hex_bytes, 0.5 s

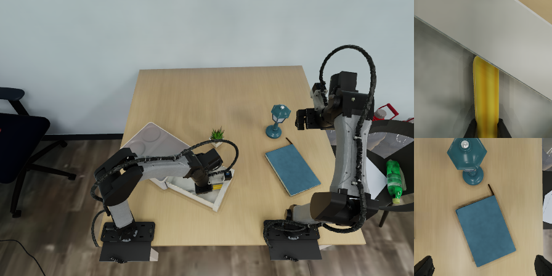R 339 627 479, 0 89 46, 100 0 1, 93. L -20 903 362, 23 97 2, 13 -1 -99, 19. Camera 930, -2 83 56, 100 3 0

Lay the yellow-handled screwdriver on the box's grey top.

8008008008008008000008467AE5897EB7FB7F9FFF
